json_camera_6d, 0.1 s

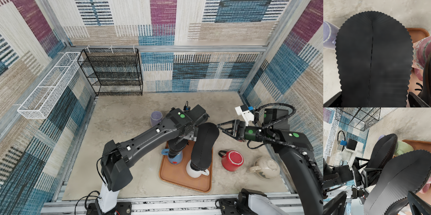R 264 93 609, -79 -7 61, 56 34 76, 92. L 99 122 699, 9 26 96, 97 21 -14, 92. Camera 799, -1 -63 -77
{"right": {"position": [0.264, 0.093, 0.609], "rotation": [0.260, -0.939, 0.223, 0.562, 0.335, 0.756], "gripper": 0.092}, "left": {"position": [0.099, 0.122, 0.699], "rotation": [0.236, -0.944, 0.232, 0.968, 0.207, -0.143], "gripper": 0.092}}

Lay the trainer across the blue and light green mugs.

{"right": {"position": [0.264, 0.093, 0.609], "rotation": [0.260, -0.939, 0.224, 0.562, 0.336, 0.756], "gripper": 0.092}, "left": {"position": [0.097, 0.116, 0.689], "rotation": [0.240, -0.942, 0.236, 0.968, 0.213, -0.135], "gripper": 0.092}}
